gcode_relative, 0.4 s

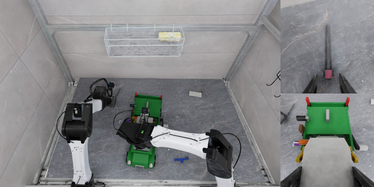R 279 49 158, 72 -9 -69, -13 -99 0, 84. L 543 251 32, 65 -21 -73, -32 -95 -1, 38. Camera -111 65 899, 63 0 -78, 0 -100 0

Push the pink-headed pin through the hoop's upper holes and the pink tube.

T1 G91 G1 X0.0 Y0.0 Z0.0 A0.0 B0.0 C0.0 S42.5
T2 G91 G1 X2.2 Y-0.8 Z-9.3 A0.0 B0.0 C0.0 S39.0
